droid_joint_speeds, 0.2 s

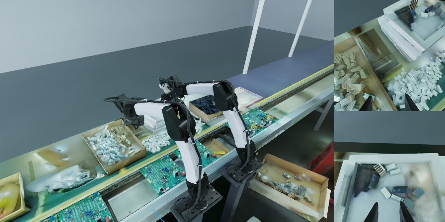R joints 9 125 106 -22 3 5, 599 -67 156, 75 8 -66, 7 -100 -4, 27. L joints 14 111 94 -42 31 38, 485 193 168, 55 -38 -74, -54 -84 3, 42. Camera -310 550 824, 67 -48 -56, -58 -82 0

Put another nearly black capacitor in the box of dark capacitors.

[0.32, 0.71, 1.02, -0.43, 0.40, 0.37, 0.72, -0.08, 0.10, 0.12, 0.01, 0.14, 0.09, 0.55]
